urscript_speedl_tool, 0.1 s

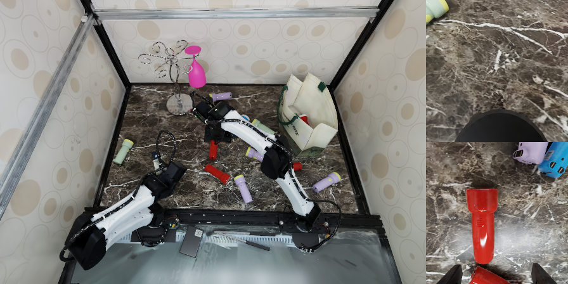R 8 874 504, 2 98 17, 100 -1 -7, 67. L -232 924 381, -28 69 67, 93 2 37, 40. Camera 985, -1 87 49, 100 2 0

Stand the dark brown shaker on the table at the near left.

speedl(in_tool([-0.012, -0.015, 0.019, -0.02, -0.02, 0.02]), a=5) # right
rq_move(75) # right
speedl(in_tool([-0.018, 0.002, 0.016, -0.01, 0.04, -0.02]), a=5) # left
rq_move(255) # left
